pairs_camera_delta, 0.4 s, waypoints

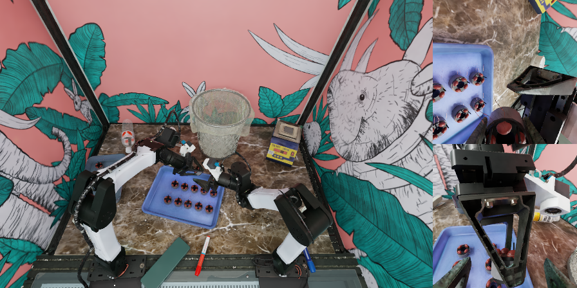R -67 117 849, -90 -23 36, 41 -73 54, 80. L -76 114 849, 75 44 48, 65 -42 -63, 35. Camera 900, 4 -63 -77

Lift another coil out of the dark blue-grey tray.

R: rotation rx=-0.1 ry=+0.0 rz=+0.0 grip=+1 | L: position x=+1 y=-2 z=-1 rotation rx=+0.0 ry=+0.4 rz=-0.3 grip=-13
